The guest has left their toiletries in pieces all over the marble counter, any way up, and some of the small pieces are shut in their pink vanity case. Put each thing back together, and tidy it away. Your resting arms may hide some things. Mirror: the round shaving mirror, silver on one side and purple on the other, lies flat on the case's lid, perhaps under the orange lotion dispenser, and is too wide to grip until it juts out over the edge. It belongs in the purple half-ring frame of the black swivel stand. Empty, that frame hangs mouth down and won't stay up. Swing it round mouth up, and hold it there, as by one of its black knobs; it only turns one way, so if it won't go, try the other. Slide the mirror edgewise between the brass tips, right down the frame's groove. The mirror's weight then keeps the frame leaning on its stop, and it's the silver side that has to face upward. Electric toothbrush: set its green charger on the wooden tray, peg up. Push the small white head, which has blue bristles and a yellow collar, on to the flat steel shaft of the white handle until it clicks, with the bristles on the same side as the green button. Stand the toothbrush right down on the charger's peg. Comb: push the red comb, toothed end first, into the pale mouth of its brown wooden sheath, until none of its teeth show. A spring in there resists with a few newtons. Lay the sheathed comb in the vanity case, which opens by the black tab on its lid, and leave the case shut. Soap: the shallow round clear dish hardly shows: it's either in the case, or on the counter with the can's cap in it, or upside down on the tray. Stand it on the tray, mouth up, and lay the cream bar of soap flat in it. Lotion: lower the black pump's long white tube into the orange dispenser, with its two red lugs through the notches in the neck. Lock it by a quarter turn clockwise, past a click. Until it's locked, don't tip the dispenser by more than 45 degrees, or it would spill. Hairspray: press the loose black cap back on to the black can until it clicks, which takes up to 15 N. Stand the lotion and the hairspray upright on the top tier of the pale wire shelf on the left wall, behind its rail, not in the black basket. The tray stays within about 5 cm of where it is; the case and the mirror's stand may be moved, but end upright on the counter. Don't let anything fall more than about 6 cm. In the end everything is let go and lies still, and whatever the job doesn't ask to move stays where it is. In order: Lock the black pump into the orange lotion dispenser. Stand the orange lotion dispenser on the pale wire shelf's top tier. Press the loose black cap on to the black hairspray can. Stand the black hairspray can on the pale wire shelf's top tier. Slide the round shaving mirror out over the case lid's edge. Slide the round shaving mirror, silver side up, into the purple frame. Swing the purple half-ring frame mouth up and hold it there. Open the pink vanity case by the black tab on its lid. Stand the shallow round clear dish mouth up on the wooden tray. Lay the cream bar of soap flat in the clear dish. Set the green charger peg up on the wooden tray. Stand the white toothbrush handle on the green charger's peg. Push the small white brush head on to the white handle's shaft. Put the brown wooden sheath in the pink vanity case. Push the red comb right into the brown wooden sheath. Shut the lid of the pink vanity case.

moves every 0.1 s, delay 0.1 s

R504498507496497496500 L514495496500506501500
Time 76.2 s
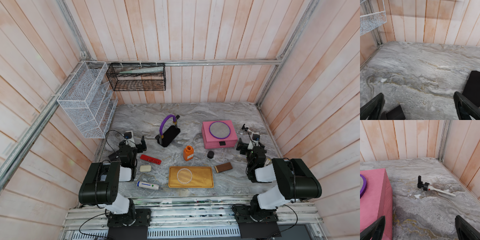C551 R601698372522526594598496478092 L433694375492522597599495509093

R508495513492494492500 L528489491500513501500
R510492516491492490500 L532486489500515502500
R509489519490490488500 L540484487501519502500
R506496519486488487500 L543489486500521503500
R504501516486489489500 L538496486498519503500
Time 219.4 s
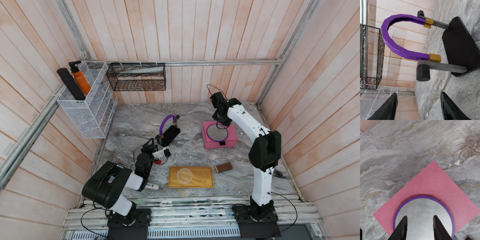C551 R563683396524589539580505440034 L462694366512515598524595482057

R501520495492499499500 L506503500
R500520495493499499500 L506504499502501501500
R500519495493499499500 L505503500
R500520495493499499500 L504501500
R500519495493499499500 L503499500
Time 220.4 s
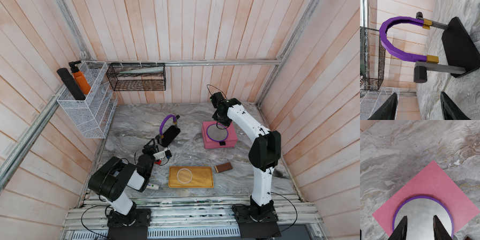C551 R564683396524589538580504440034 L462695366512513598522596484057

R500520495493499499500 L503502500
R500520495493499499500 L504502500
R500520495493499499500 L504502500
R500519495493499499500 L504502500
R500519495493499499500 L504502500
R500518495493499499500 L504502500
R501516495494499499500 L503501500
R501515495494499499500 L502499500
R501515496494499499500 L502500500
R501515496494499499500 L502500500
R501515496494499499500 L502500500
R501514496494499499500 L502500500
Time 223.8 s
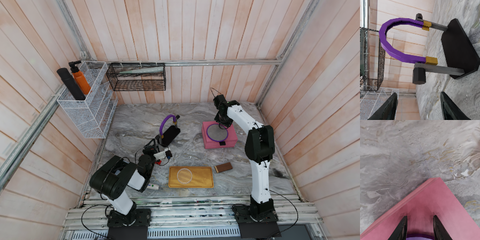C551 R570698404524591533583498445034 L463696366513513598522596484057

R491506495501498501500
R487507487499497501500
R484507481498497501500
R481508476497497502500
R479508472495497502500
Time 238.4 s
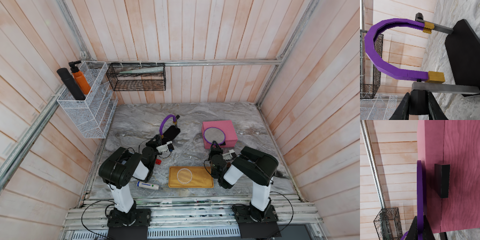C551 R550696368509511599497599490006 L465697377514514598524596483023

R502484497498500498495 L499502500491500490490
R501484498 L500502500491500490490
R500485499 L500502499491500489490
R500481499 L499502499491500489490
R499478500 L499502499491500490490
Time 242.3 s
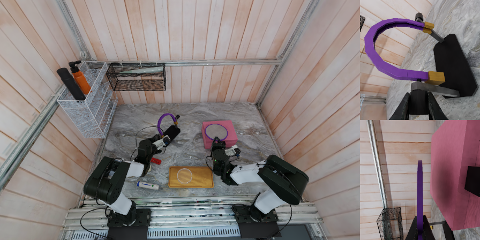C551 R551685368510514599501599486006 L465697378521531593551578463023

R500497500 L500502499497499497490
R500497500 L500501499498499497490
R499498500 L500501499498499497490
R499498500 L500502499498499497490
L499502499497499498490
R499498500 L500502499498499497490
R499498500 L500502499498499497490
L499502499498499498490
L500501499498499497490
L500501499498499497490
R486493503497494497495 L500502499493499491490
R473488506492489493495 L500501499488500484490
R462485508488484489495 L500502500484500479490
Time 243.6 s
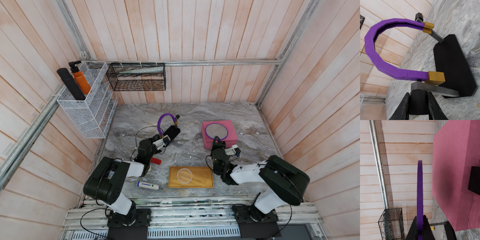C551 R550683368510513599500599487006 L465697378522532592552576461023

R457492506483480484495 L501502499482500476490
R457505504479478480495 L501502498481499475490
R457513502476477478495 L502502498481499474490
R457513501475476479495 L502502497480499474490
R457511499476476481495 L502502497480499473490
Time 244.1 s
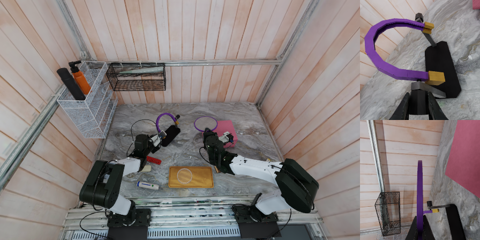C551 R535671374492525597513596476006 L465697378533542585568552448023

R458513499475475482495 L502502496480499474490
R458519498474475482495 L502502495480499474490
R459522498474475482495 L503502495480499475490
R461521497474475483495 L503502496480500475490
R463518496475475485495 L504502496480500475490
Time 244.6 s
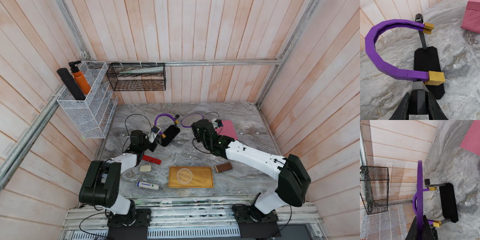C551 R517663377472546585534587464006 L465697378545547576579518442023

R465516496475475486495 L504502496480501475490
R466516496475475487495 L504502496480501475490
R469518495476476488495 L504502496481501477490
R479523491480481489495 L504502496486501482490
R487533491484487491495 L504502496486501483490
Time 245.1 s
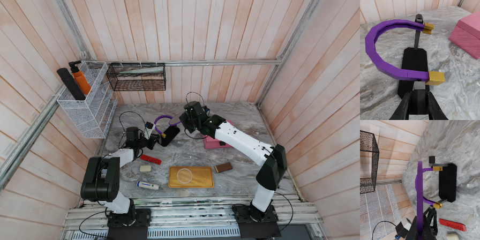C551 R502658380458564565552575459006 L466697378558548566579483442023

R492538493487492492495 L504501496487501484490
R492536498490495495495 L504501496487501484490
R491531501493496496495 L504502496488501486490
R492524502495497498495 L504502496490502488490
R493520503496497499495 L504501496491502490490
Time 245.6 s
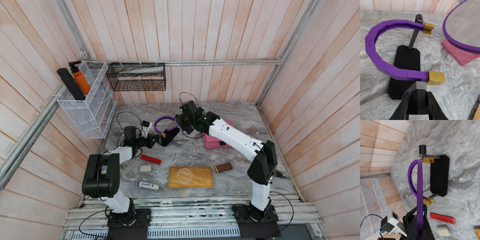C551 R499666380458572555559568456006 L466697377566545561575462446023

R492518504497498499495 L504502496492502491490
R491517505497498500495 L504502496492502491490
R490517506498498500495 L504501496492502491490
R493513506 L504502496489502487490
R494510504 L504501496486503482490
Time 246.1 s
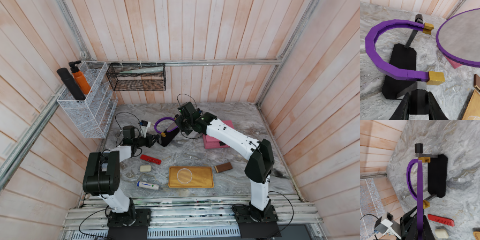C551 R497670381459574554560566455006 L466697377570542557571451449023

R495508503 L504501495483503479490
R496508503 L505501495482503477490
R496508503 L505501495482503477490
R496509503 L505501495481503477490
R496509503 L505501495484503480490
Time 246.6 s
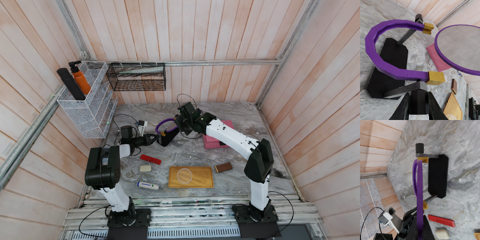C551 R497670381459573554560566455006 L466697377580533550555427460023

R496509503 L505501495486503483490
R496509502 L505501495489502486490
R496509502 L505501495490502488490
R496508502 L505501495493502491490
R497507502 L504501494494502493490
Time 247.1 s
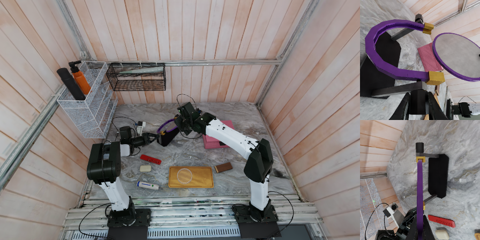C551 R497670381459574554560566455006 L466697377585524546540413471023

R497506502 L504501494496502496490
R497506501 L504501494497502497490
R496506501 L504502494498502497490
R496506501 L504502494498502497490
R497506501 L504501494498502498490
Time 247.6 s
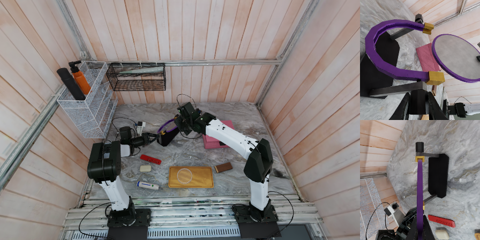C551 R497670381459574554560566455006 L466697377586523545537411473023

R497507502 L504502494498502498490
R497507501 L504501494498502499490
R497507501 L504502494498502499490
R497507501 L504501494498502499490
R497507501 L504502494498502499490
R497507501 L504502494498502499490
R498506501 L504501494498502499490
R498505501 L504501494498502499490
R498504501 L504501494498502499490
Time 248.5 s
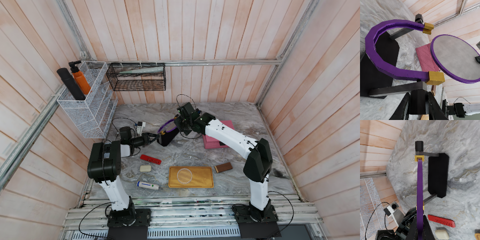C551 R496671381458574553560566455006 L466697377586522545537411474023

R498504500 L504502494498502499490
R498504500 L504502494498502499490
R498504501 L503502494498502499490
R498504501 L503502494498502499490
R498504501 L503502494498502499490
R498504500 L503501494498502499490
R498504501 L504501494498502499490
R498503500 L503501494498502499490
R498502500 L503501495498502499490
R499502500 L503502495498502499490
R499502501 L503502494498502499490
R499502501 L503501494498502499490
R499502500 L503501494498502499490
R499502500 L504502494498502499490
R499502500 L503502494498502499490
R499502500 L503502494498502499490
R499502500 L503501495498502499490
R499502500 L503501495498502499490
R499502500 L503502494498502499490
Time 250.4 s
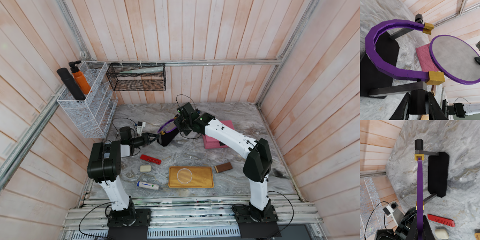C551 R496672381458574552561566456006 L466697377586522545537411474023

L503502494498502499490
L503501494498502499490
L503501494498502499490
L503502494498502499490
L504502494498502499490
R498502503 L502501497499501499490
R497504505 L500500500500500500490
R496506507
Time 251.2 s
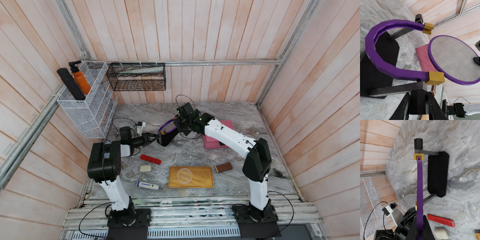C551 R495672381458574552561566456006 L466697377586522545537411474023

R496507507501500500495
R497505506
R498503506
R498503507502501501495
R498503507
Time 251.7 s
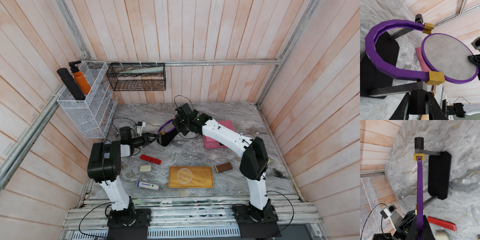C551 R493675383457574552561566456006 L466697377586522545537411474023

R499502506
R501503504
R502502503
R502501502
R502501502
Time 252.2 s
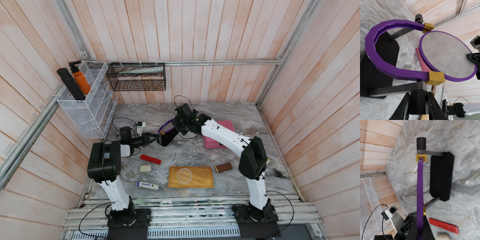C551 R493675384457573553560567457006 L466697377586522545537411474023

R502501502
R502501502
R502501502
R502501502
R502501501
R502501501
R502501501
R502502501
R502501501
R502502500
R501502500
R501502500
R501502500
R502502500
R502502500
R501502500
R501502500
R501502500
R502502500
R501501500
R502502500
R502502500
R502502500
R502502500
R502502500
R502502500
R502502500
R502502500
R502502499
R502502499
R501501499
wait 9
R500501500
R499502501
R498503501
R497504502
R497504502
R497504502
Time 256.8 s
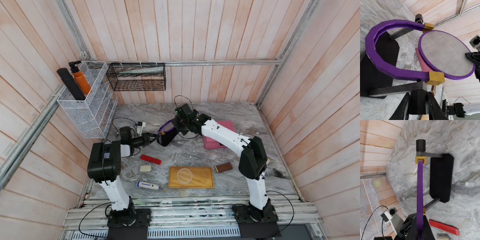C551 R493676385457573553560567457006 L466697377586522545537411474023

R497503502
R498502502
R496502502
R495503503
R494505504
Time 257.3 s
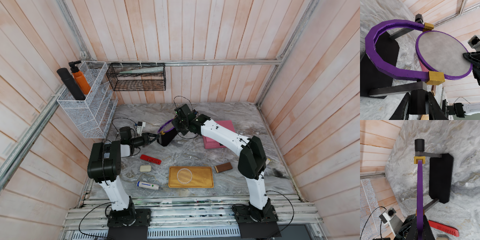C551 R493677385457573553560567456006 L466697377586522545537411474023

R494506505
R496503503
R498501501
hold
hold
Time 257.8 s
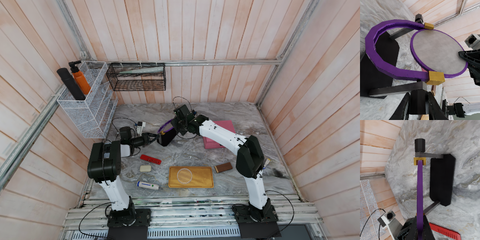C551 R491679387457573554560567457006 L466697377586522545537411474023

hold
hold
hold
hold
hold
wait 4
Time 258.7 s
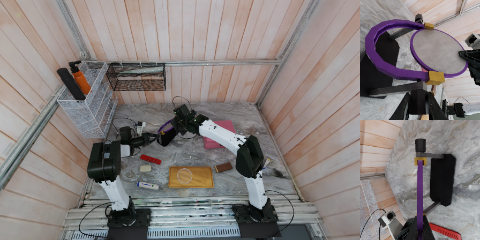C551 R491679387457573554560567457006 L466697377586522545537411474023

R497502501
R494505503
R492509505
R491512506499500500495
R488514507
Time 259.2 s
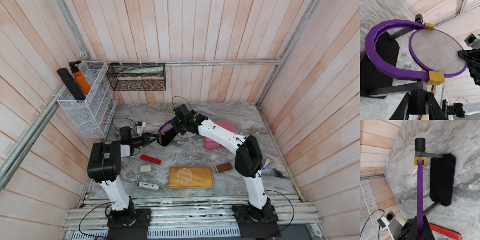C551 R490680387458573553560567456006 L466697377586522545537411474023

R489514508
R489515509
R488516510
R491513508
R491512507
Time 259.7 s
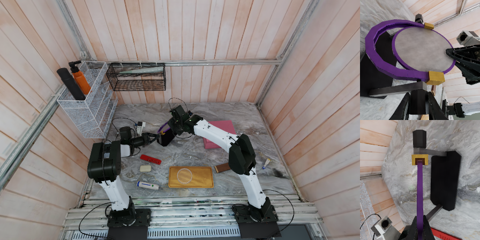C551 R486685390457574552561566456006 L466697377586522545537411474023

R492511506
R492511507
R493509505
R494508505
R495508505
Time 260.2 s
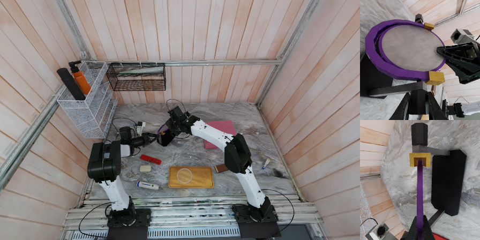C551 R483689392457574552561566456006 L466697377586522545537411474023

R494509505
R493509505
R494509505
R495507504
R497505503
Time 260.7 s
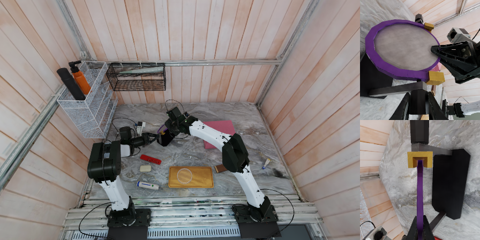C551 R482691393457574552561566456006 L466697377586522545537411474023

R497505503
R497505503
R497505503
R497505503
R497505503
R498505503
R498505503
R498505503
R497505503
R498505503
R498504503
R498505503
R498505503
R498504503
R498505503
R498504503
R498505503
R498505503
R498505503
R498505503
R498504503501500501540
R498504503501500501540
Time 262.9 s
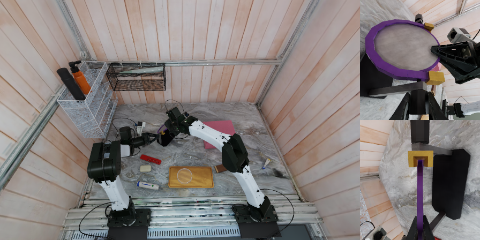C551 R482691393458574552561566456011 L466697377586522545537411474023

R499504501500500500533
R502503497499499499507
R503502496
R503502495
R504503494498499497500
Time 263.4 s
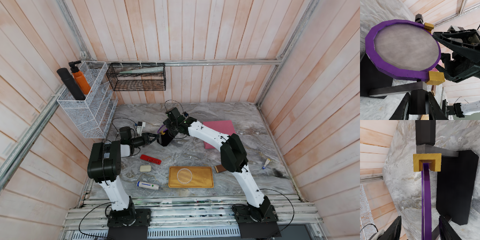C551 R480691395456571555558569457049 L466697377586522545537411474023

R504504494498499497500
R511493486497499497500 L500500500500500500532
R517482477497498497500 L500500500500500500532
R516482477497498497500 L500500500500500500526
R520466472498498498500 L487496494
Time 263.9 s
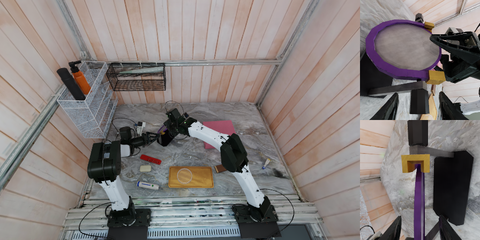C551 R482693394458573554559567455049 L466697377586523545537411474054

R522452470 L473493488
R520460471499497498500 L475492489
R528468468502496494500 L482491484503501504500
R535480466505495488500 L494493479504504507500
R538489465505495486500 L497494478503505508500
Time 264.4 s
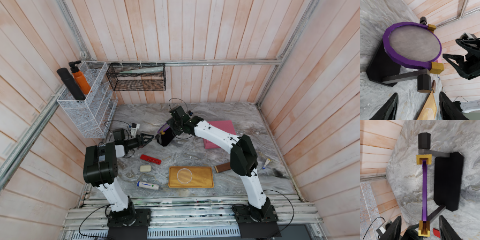C551 R488683388459572556560568457049 L459696374585524546538411476054

R539484470509494485500 L506497477504506511500
R541480473512493485500 L512502477504507514500
R542482475512493485500 L516503479504506516500
R544483477513493485500 L518506479504506518506
R545485479513493485500 L518509478503505519506
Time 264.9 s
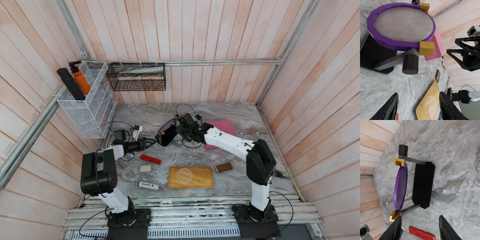C551 R502683379469573560573559465049 L463695365586533540547417468055

R547488479512493484500 L517512477502505520500
R548490482512493484508 L516514477502504520506
R550491484512493484508 L515514478502504520506
R551494484511493484500 L513514479502504520500
R540493489508495487500 L507512486502502515500
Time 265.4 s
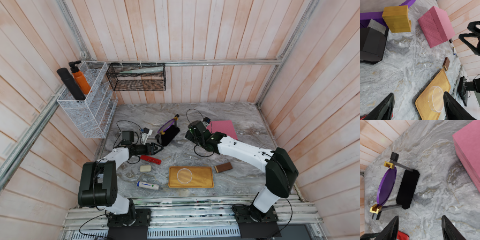C551 R518682372476569568584550478057 L472696356581548533559430460065

R539495490508495487500 L506511486502501516511
R540499489509494486500 L508512484502502517511
R549505484509494483500 L513511481503503518506
R539500488507495487500 L508509487503502515500
R536499490508494487506 L506511487502501515506
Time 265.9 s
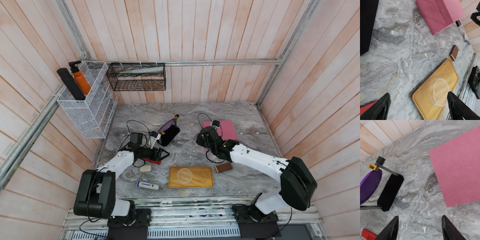C551 R533684368484565574591538486057 L479698349574560528566441453076

R537503490508493486506 L506511487502501517506
R546511486508493483500 L510511483503502519500
R547514485509493482500 L513510480504503520506
R543514486510492482500 L511511482504501520506
R539515487510492482500 L508512483503500520500
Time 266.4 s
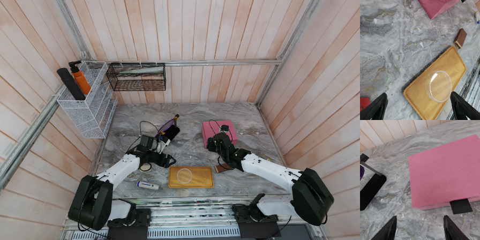C551 R548688365490560579597524494062 L487701341565572524570456444086

R532516489509492483500 L510513481503500522506
R527516490509492484500 L513512479504501524505
R516509493507493489500 L507506489505498519500
R512505494506494492500 L507502495507497518500
R509501496506495494500 L506501499507496517500
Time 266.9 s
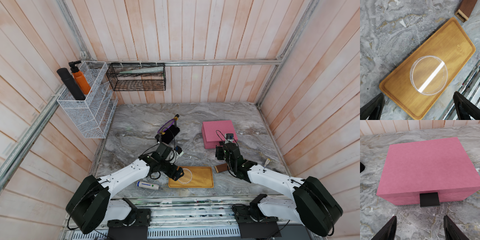C551 R559697361495555583600506502062 L495705329549585519571474434092

R510503494505496494500 L509502496506498517500
R507504493502496495500 L505502499505497513500
R506503494502497496500 L501502502505495512500
R506502494502497497500 L501501502505495511500
R507504493501497497500 L503500502505496510500
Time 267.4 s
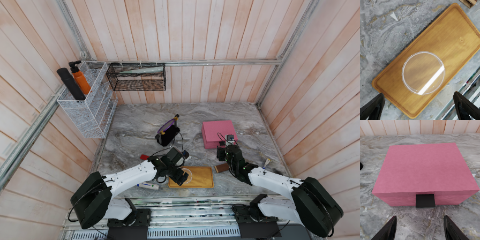C551 R561697361495551586600502505062 L499707324536591521571487431092

R506504493500498497500 L504500502504497508500
R504503494500498498500 L501500504504496507500
R503503493 L502499504504496507500
R503504493 L503499503504497507500
R503504493499498498500 L502498505504497506500
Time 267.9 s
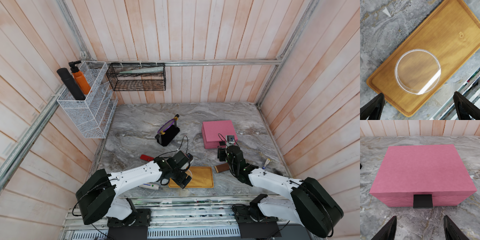C551 R562698361495550587600500505062 L501708322530593521570493429092

R503504493499498498500 L501498506504496505500
R503504493499498498500 L500499506504496505500
R503504493498498498500 L500498506504496504500
R503505492498498498500 L500498507504496504500
R503505492498498498500 L499497508504496503500
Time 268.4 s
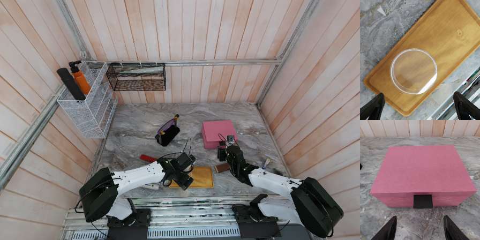C551 R562697361495549587600500505062 L502708320527594521570496428092

R503505492498498498500 L499497509504496502500
R504505492498498498500 L499497508504496502500
R503505492498498498500 L499497508503496502500
R503505493498498499500 L499497508503496502500
R502506494498498499500 L499497508503497502500
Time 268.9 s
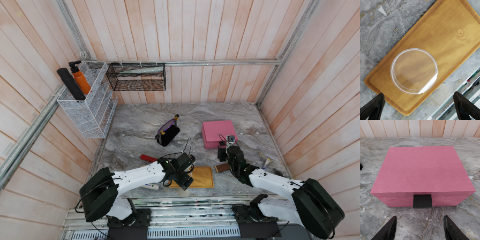C551 R562697361495549587600500506062 L502708320526594521570497429092

R502507494497498499500 L499497508504497502500
R502506494498498499500 L500497508504497502500
R502505494498498499500 L500497509504497502500
R502505494498498499500 L500497509504497502500
R501505495498498499500 L500497509504497502500
R501505495498498499500 L500497508504497502500
R501505495498498499500 L500497508504497502500
R501505495498498499500 L500498507503497501500
